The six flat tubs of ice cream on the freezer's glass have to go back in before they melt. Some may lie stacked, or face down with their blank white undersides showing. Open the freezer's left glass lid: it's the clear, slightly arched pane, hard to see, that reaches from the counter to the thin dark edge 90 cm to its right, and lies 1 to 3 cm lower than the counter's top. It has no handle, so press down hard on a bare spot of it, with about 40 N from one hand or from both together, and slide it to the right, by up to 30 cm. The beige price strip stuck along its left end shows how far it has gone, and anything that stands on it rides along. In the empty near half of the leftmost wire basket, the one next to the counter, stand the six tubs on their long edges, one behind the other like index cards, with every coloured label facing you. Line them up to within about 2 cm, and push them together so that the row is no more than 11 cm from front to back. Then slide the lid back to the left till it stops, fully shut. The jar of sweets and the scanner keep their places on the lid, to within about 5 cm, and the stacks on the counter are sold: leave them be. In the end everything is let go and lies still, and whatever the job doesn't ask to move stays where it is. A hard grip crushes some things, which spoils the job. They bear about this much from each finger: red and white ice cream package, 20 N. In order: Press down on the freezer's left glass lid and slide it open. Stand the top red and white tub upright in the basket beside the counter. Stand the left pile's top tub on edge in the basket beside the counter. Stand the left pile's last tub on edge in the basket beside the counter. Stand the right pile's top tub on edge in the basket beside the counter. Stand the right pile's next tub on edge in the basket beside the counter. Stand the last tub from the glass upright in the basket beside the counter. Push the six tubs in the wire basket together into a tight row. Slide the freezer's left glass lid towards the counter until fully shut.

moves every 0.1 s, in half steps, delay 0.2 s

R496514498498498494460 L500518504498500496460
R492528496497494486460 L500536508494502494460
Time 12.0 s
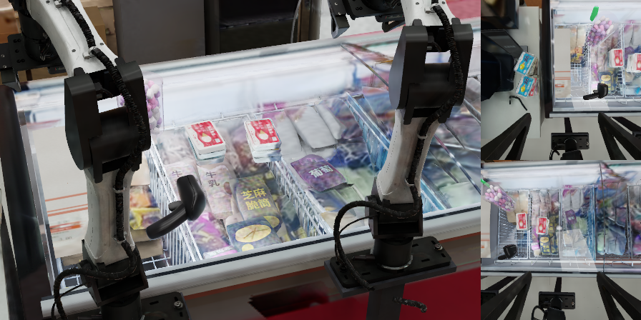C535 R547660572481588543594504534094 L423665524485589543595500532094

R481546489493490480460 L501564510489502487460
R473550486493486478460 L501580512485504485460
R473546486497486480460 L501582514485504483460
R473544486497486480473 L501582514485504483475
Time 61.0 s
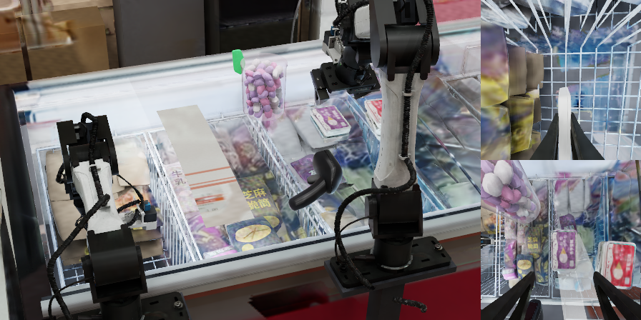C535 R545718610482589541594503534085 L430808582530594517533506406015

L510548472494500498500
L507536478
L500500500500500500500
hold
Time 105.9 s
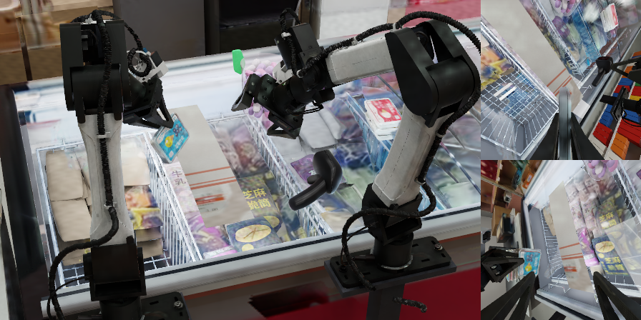C535 R502705575439568541577564507084 L464710562555580522582453466015

R568526500489488475500 L456520500513520523500
R583526513489490473500 L454522499513524525500
R564526504487490477500 L458518500511518521500
R562528499485488477500 L456520500511518523500
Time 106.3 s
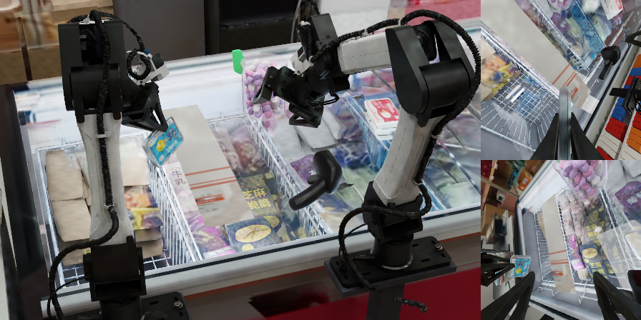C535 R513704581445571544582557511084 L461711562552582521580461455015

R566528500485488475500 L456520500511520523500
R582528509485490473500 L452522497513522525500
R564528498485492479500 L456520498509516521500
R562528497485490479500 L456520498509518523500
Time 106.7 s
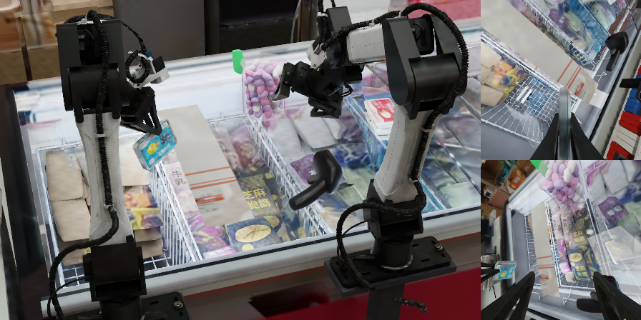C535 R523705588452575545587548513084 L458713562549584521577469444015

R566528498485490477500 L456522496509520523500
R580528508485490475500 L454522495511522525500
R562526499485492479500 L456520496509516521500
R562528497483492479500 L456522496509518521500
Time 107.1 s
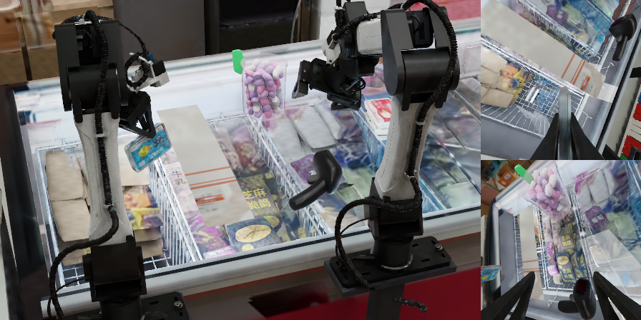C535 R533706594458578546591539516084 L454714562546586521572478434015

R566528498483492477500 L454524493509520523500
R584528509485494475500 L452526491511522525500
R570528498483496479500 L458524492507516522500
R566530496483494479500 L456526494509518523500
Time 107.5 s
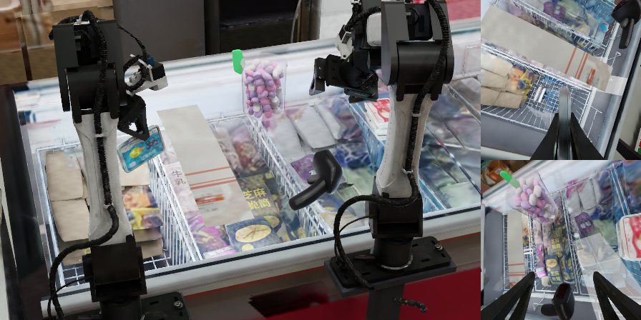C535 R543707600464581547593530519084 L451715562543588521565486425015

R568530498481492477500 L456528494511520525500
R582530507483494475500 L452530493513522525500
R566528496481496479500 L454526495511516523500
R564530494481496481500 L452532501515518525500
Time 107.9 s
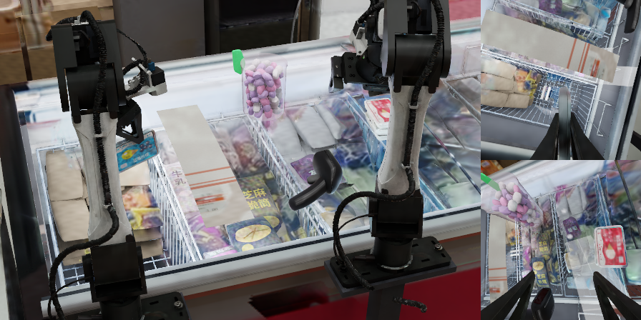C535 R553708606472583548596520522084 L448716561539589521557494418015

R564530498481494481500 L450538503519520527500
R574530504483494481500 L450544503519524527500
R572532500483494481500 L450562505519522527500
R562532495483494483500 L449576509519522525500
